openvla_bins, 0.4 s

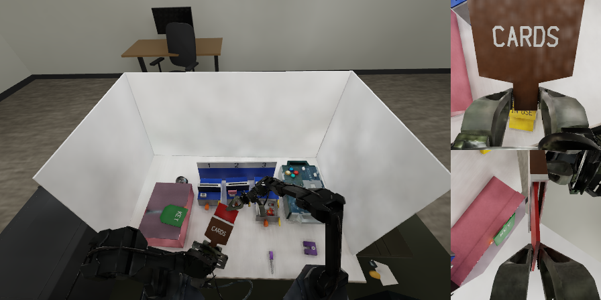R 14 264 856, -84 54 -4, -6 -16 -99, 3. L -57 420 828, 7 16 98, 91 39 -12, 30. Camera 1010, -3 -69 -72

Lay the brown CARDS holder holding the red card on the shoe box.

122 140 127 128 128 128 0 128 128 128 128 128 128 61
